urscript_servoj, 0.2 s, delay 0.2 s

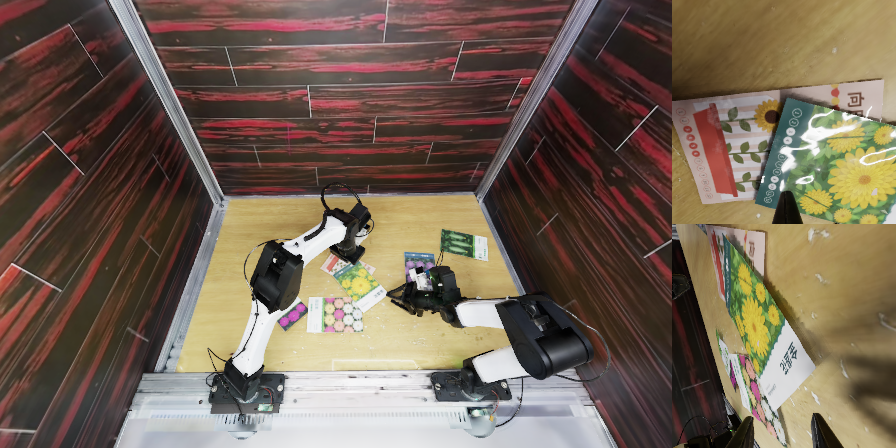R joints 15 84 17 22 -41 58, 246 -122 45, 33 77 -54, -23 -49 -84, 36. L joints -38 130 111 -63 0 1, 375 15 69, 11 -9 -99, -62 -79 0, 0. Camera -126 50 892, 63 1 -78, -1 -100 -2
servoj([0.2661, 1.4731, 0.3039, 0.3881, -0.7209, 1.0084]) # right
rq_move(157) # right
servoj([-0.6645, 2.2617, 1.9338, -1.0930, 0.0020, 0.0104]) # left
rq_move(255) # left

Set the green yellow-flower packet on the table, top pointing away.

servoj([0.2724, 1.4836, 0.3007, 0.4025, -0.7151, 1.0184]) # right
rq_move(163) # right
servoj([-0.6472, 2.2950, 1.9246, -1.1125, 0.0076, 0.0191]) # left
